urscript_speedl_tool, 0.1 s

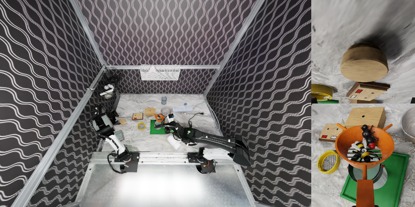R 74 710 339, -48 59 65, 88 34 33, 16. L -373 803 442, 38 91 17, -41 0 91, 92. Camera 887, -1 78 63, 100 1 0

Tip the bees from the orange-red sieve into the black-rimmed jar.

speedl(in_tool([-0.051, -0.113, -0.060, 0.04, -0.24, 0.28]), a=5) # right
rq_move(230) # right
speedl(in_tool([0.000, 0.000, 0.000, 0.00, 0.00, 0.00]), a=5) # left
rq_move(1) # left
